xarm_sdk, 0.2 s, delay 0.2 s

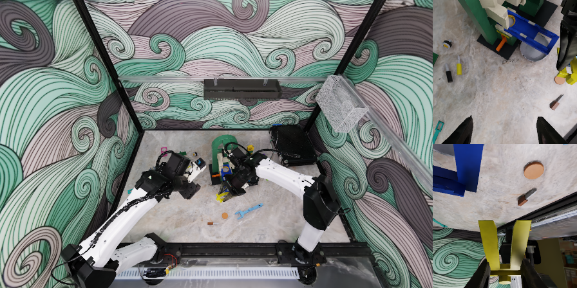R 202 25 140, -32 59 -74, -86 -51 -4, 34. L 225 155 219, 45 -32 -84, -72 -69 -12, 67. Camera -126 57 887, 64 0 -76, 0 -100 0
right.set_servo_cartesian([201.5, 25.5, 140.4, -177.3, 42.3, -57.7])
right.set_gripper_position(308)
left.set_servo_cartesian([225.4, 154.8, 218.6, -171.8, -32.2, -50.6])
left.set_gripper_position(615)

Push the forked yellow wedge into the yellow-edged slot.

right.set_servo_cartesian([217.7, 8.8, 165.5, -162.7, 51.5, -48.4])
right.set_gripper_position(0)
left.set_servo_cartesian([204.5, 92.8, 225.3, -168.0, -35.6, -63.3])
left.set_gripper_position(624)
